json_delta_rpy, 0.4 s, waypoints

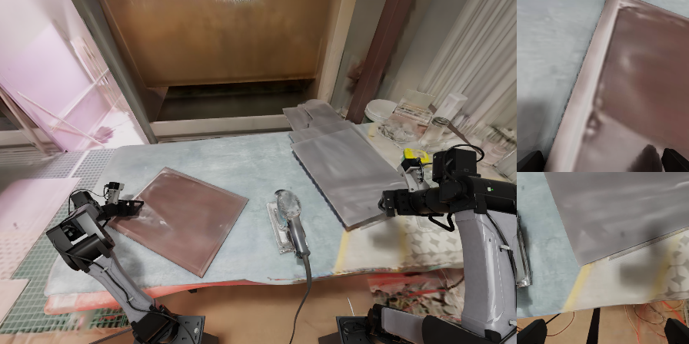R 272 -368 303, 48 -1 -88, -1 -100 1, 92. L 466 615 25, 74 -30 -60, -21 -95 22, 92. Camera -54 19 825, 66 2 -75, 1 -100 -2

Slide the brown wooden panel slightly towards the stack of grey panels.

{"left": {"position": {"x": -42.2, "y": -78.7, "z": -18.6}, "rotation": {"roll": -8.1, "pitch": 7.0, "yaw": 2.0}}}
